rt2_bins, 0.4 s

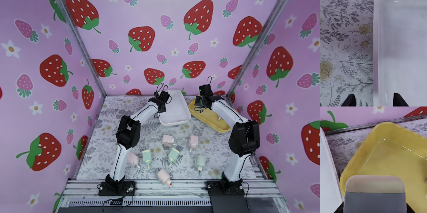R 509 -243 186, 66 -15 -74, -23 -97 0, 55. L 505 79 112, 55 9 -83, 16 -99 0, 42. Camera -115 57 889, 64 0 -77, 0 -100 -1

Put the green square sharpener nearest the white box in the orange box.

0 142 93 129 128 128 98 131 128 129 128 128 128 128 136
